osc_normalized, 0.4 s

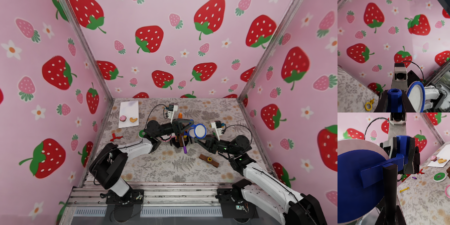R 201 -76 284, 24 97 9, 72 -12 -68, 11. L 269 -47 330, 11 -95 28, -72 11 68, 17. Camera -118 62 886, 63 0 -78, -1 -100 -1

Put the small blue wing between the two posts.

[0.000, 0.000, 0.000, 0.000, 0.000, 0.000, 0.50, -0.006, 0.000, 0.000, 0.000, 0.002, -0.014, 1.00]
